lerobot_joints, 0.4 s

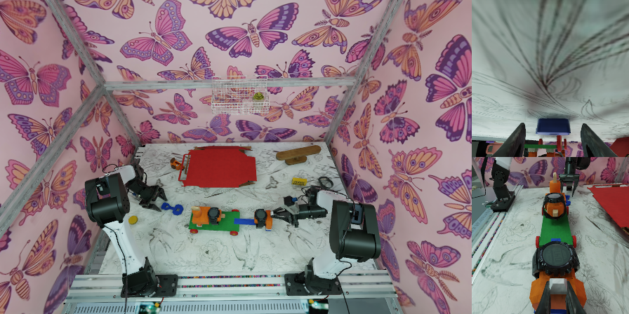R joints -9 94 45 -57 -71 -107, 230 -175 124, 5 95 -31, 100 -6 -1, 15. L joints 17 124 83 -66 24 -53, 331 333 19, -14 -46 -88, 96 -28 -1, 56. Camera -107 -27 906, 63 0 -77, -1 -100 -1
{"right_j1.pos": -9.1, "right_j2.pos": 93.6, "right_j3.pos": 44.5, "right_j4.pos": -56.7, "right_j5.pos": -71.2, "right_j6.pos": -107.0, "right_grip.pos": 16, "left_j1.pos": 16.5, "left_j2.pos": 123.9, "left_j3.pos": 83.3, "left_j4.pos": -66.1, "left_j5.pos": 23.5, "left_j6.pos": -53.4, "left_grip.pos": 61}

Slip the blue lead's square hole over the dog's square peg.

{"right_j1.pos": -9.1, "right_j2.pos": 93.6, "right_j3.pos": 44.5, "right_j4.pos": -56.7, "right_j5.pos": -71.2, "right_j6.pos": -107.0, "right_grip.pos": 15, "left_j1.pos": 16.4, "left_j2.pos": 123.8, "left_j3.pos": 82.8, "left_j4.pos": -65.6, "left_j5.pos": 23.1, "left_j6.pos": -53.5, "left_grip.pos": 61}
